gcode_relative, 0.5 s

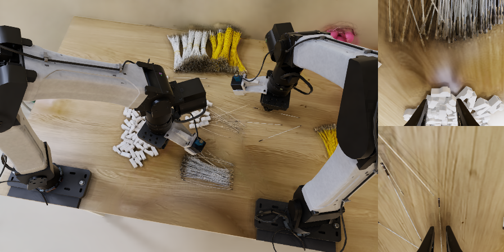R 292 -224 30, 0 -1 -100, 100 -10 0, 17. L 147 49 32, 0 3 -100, -94 33 2, 38. Camera -102 -63 704, 40 6 -91, 16 -99 0

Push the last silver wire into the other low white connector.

T1 G91 G1 X0.0 Y0.0 Z0.0 A0.0 B0.0 C0.0 S17.0
T2 G91 G1 X1.7 Y1.4 Z-2.1 A0.1 B-0.3 C0.1 S38.9
